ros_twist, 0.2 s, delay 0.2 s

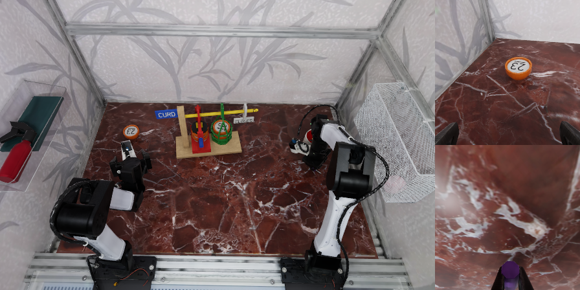R 387 -381 25, -5 -14 -99, 74 -67 6, 14. L 380 348 96, 87 39 -30, 37 -92 -11, 96. Camera -146 6 945, 57 0 -82, 2 -100 1

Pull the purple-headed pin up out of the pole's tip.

right_twist: {linear: {x: 0.002, y: 0.002, z: 0.002}, angular: {x: -0.01, y: -0.02, z: 0.02}}
right_gripper: {position: 0.000}
left_twist: {linear: {x: 0.000, y: 0.000, z: 0.000}, angular: {x: 0.00, y: 0.00, z: 0.00}}
left_gripper: {position: 0.096}
